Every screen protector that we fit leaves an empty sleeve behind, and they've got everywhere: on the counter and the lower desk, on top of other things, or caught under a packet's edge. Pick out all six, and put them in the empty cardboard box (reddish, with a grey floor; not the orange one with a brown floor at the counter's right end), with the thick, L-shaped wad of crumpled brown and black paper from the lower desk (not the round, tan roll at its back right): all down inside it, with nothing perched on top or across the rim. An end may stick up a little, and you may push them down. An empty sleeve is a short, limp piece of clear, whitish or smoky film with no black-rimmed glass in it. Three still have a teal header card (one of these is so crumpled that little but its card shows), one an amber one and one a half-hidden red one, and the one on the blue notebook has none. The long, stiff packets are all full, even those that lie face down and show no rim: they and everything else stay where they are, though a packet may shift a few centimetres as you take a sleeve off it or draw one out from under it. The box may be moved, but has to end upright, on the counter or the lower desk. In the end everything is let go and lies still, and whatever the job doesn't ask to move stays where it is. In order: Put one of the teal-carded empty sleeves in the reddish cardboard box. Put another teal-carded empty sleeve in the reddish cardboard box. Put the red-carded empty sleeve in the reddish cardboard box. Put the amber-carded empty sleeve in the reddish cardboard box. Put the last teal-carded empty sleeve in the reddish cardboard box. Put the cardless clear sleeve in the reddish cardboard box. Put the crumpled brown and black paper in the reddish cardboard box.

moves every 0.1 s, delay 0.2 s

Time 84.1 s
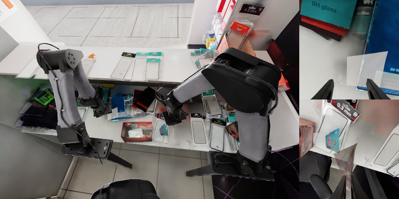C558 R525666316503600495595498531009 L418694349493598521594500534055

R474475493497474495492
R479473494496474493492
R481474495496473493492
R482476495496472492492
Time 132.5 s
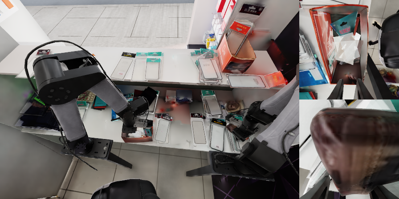C558 R626694305518597482586493550060 L471671311499600499497499400023

R501497501500500499490
R502497501501500499490
R502497501501500499490
R502497501501500499490
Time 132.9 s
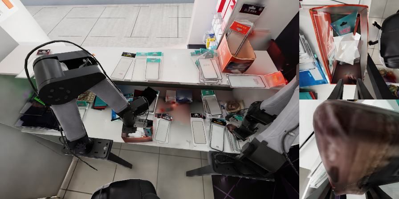C558 R626694305518597482586493550047 L471671311499600499497499400023

R501497501501500499490
R502498502501500499490
R502498502501500499490
R502498502501500499495
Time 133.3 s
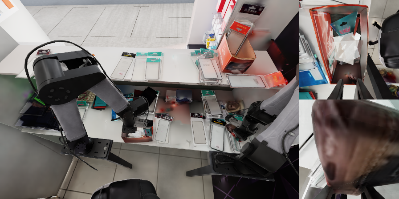C558 R626694305518597482586494550036 L471671311499600499497499400023

R501499502501500499495
R500495502500500499495
R499490501500500500505
R495479502
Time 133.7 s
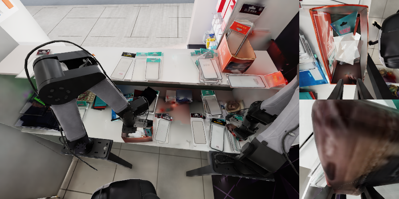C558 R626694305518597482586493550036 L471671311499600499497499400023

R490470500
R482464497
R475462494496501503500
R478476491495501503500
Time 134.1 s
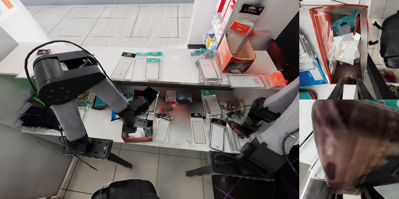C558 R627684308522597487585488551036 L471671311499600499497499400023

R483490487494502504500
R488501485494503504500
R490503486494502504500
R492503488495502503500
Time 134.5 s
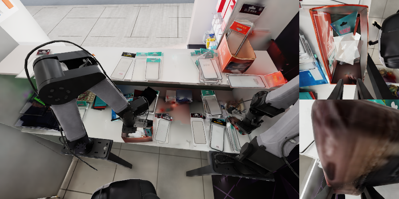C558 R623677309522597487585488551036 L471671311499600499497499400023

R493503490496501503500
R494503492496501502500
R495502494497501502500
R496502495
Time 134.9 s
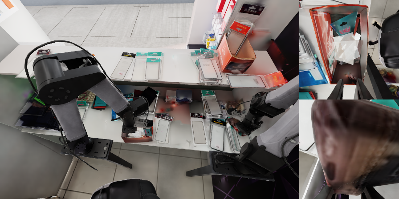C558 R622678307520597485586490550036 L471671311499600499497499400023

R498502497
R499502499
R499502500
R499502500
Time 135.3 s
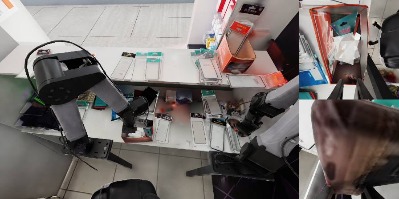C558 R621678306519597483586492550036 L471671311499600499497499400023

hold
hold
R501500502
R501500502
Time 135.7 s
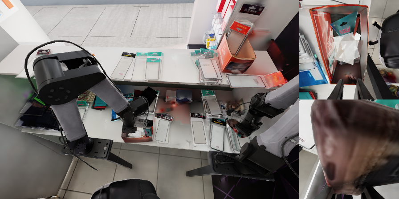C558 R621678306518597482586493550036 L471671311499600499497499400023

R501500502
R501500502
R501500502
R501500502
R501500502
R501500502
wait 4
R487507499499497499500 L496488506501495499540
R474513497497493499500 L491475512502490498540
R471515496497493499500 L490471513502489497540
R469514495497493499500 L486465514502486497527
R470512497499493498500 L481465511501484499517
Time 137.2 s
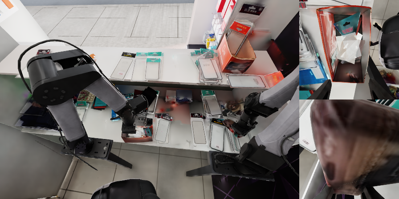C558 R613681306518596480582497557036 L471667315503600502503502400073

R470511499499492498500 L478466508500484500500
R466509499499491498500 L479464509500483499500
R464507500499491498500 L479462509500483499500
R461506502499490499500 L480459511501482498500
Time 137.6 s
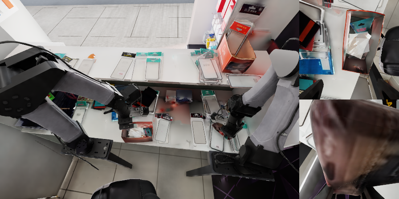C558 R603685305520595478575499566036 L467657320506600506517505402089

R459504501498490500500 L482458512502482497500
R459502502498491501500 L481459511501482497500
R457500502497492501500 L480460509501482497500
R470499496496496501500 L485470504500486498500
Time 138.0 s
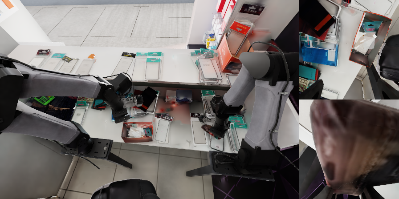C558 R589687308526595482563498578036 L462645326509599511533508406089

R471497491494496501500 L486469504500487498500
R469495489493495501500 L485467505500486498500
R462494491492492501500 L482460510502483496500
R470495491493494501500 L487467507503487496500
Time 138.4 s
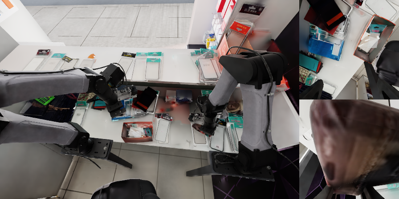C558 R578686311527595484555498583036 L458636329508599513546508411089

R472493490493495501500 L487467506502486496500
R472491487492495500500 L486467505501486496500
R466490490492493500500 L483459510502483495500
R472491491493494500500 L489466507503487495500
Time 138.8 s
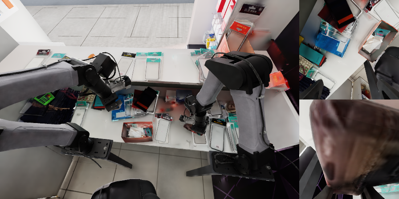C558 R566685312527595485546501589036 L454627333509598518557510419089

R474490491493495500500 L489466505503487494500
R475489489493494499500 L487466504502486494500
R468488492493492499500 L484458508503483493500
R475490491494493499500 L490464506503487493500
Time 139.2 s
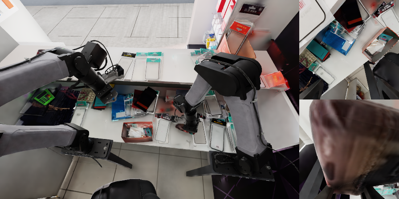C558 R554683314527595486537503593036 L449618337508597522568511427089

R476490492494494499500 L491465504503488493500
R478490491493494498500 L490464502502487493500
R470488494494492498500 L487457506503484492500
R476491492494494499500 L492465504503488492500
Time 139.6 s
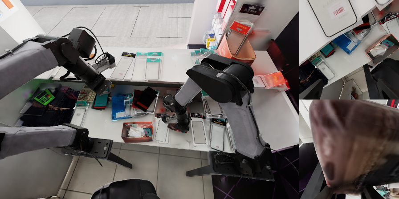C558 R542680315526596488528504596036 L444608341507596526577511437089

R478490491494494499500 L491467503503488492500
R479490491494493498500 L490468502501487492500
R471489495494491498500 L487460506503485491500
R476491494495493499500 L493468505503488492500
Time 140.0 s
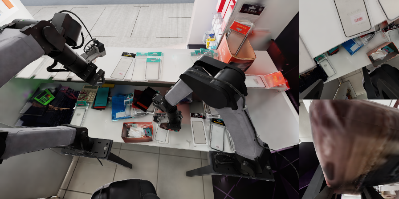C558 R531677316526596490519505598036 L439597344507595532585511449089

R477492493495492499500 L493472503502489492500
R479492492494492498500 L492472502501488492500
R470492495495489498500 L488465506503486491500
R476493495496491499500 L493471504503489492500
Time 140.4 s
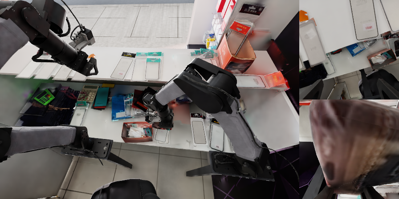C558 R520675318525597492511505599035 L435588347506593536591509460089

R477493493496490499500 L494474502503490492500
R478494492495489498500 L495475502502490492500
R469494494495487499500 L491470505503488492500
R477495494496490499500 L495476504503491492500
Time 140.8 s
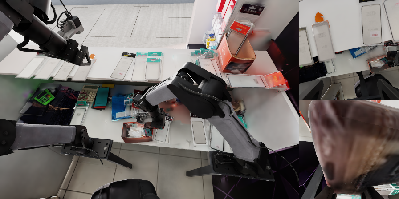C558 R508673318523597495502504600035 L430579350505592540595507471089

R477496492496489499500 L496478502503491492500
R477498491496488498500 L496479501502491492500
R471500492497487499500 L495476503503491493500
R477499492497489499500 L496479503504492493500
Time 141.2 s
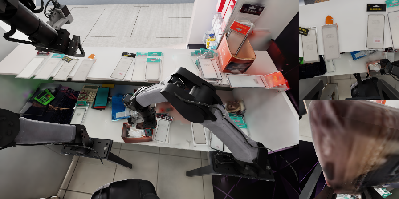C558 R496671318521598498491504600035 L427573352505590543598505480089

R485503492497490498500 L500487500502495494500
R491507494497492497500 L503493498501497495500
R493511495497493497500 L504494499501499495500
R494511494497493498500 L504494499502499495500
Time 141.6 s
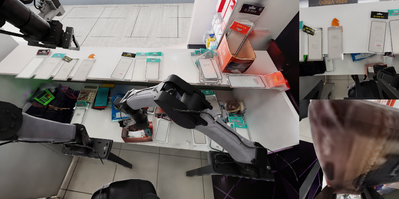C558 R487672317519598501482503598035 L425569353504590544599503486089

R495508495498494498500 L504493500503499496500
R495505496498494499500 L504493500503499496500
R495505497498495499500 L504493500503499497500
R496505497498495499500 L503494500502499497500
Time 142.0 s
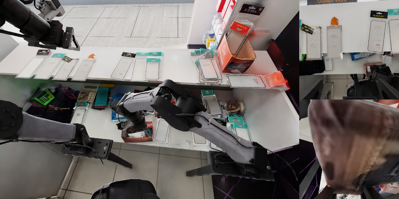C558 R484675316519598501478503597035 L425569353505590544599501486089

R497506496498495498500 L501496499
R498506496498495498500 L500497499
R500504496498496498500
R502502497498497498500
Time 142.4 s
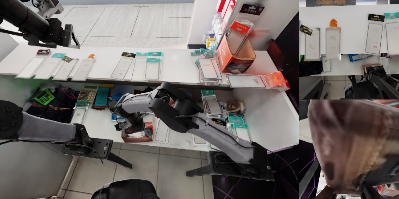C558 R481676316518598502475503597035 L426567353507589545599499487089

R504501498498497498500
R504501499498498498500
R504502499498498498500
R504502498498498498500
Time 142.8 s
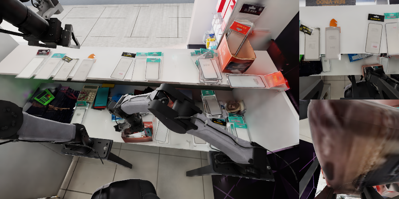C558 R481676316519598502474503597035 L426567353507589545599499487089

R503502499
R503501499
hold
hold
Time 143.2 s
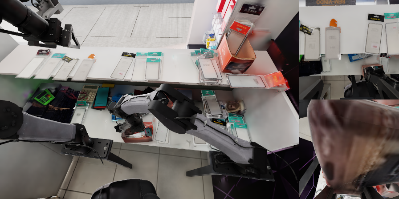C558 R481677315520598501473505596035 L426567353507589545599499487089

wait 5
R497504499500501501500
R495509497500502502500
R494514498
R494518499
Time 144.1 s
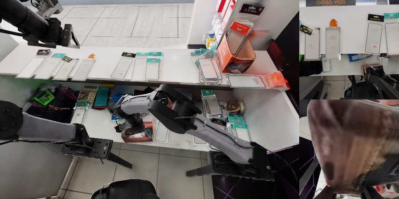C558 R482677315521598500472506596035 L426567353507589545599499487089

R492521500501502503500
R491521501502502504500
R489516502502502505500
R489515503503502505500
